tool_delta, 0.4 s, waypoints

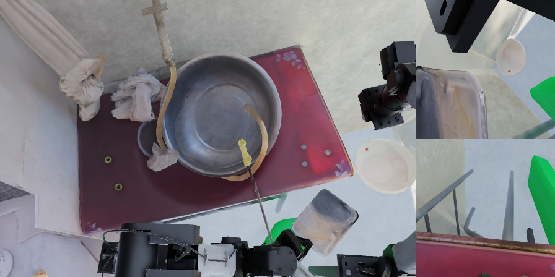R 313 758 363, -4 98 17, 19 18 -97, 0. L 137 849 56, 78 58 24, -42 77 -48, 9. Camera 855, -13 91 39, 99 14 0

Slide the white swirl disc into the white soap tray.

R444506517500502507500 L460520543492499501491
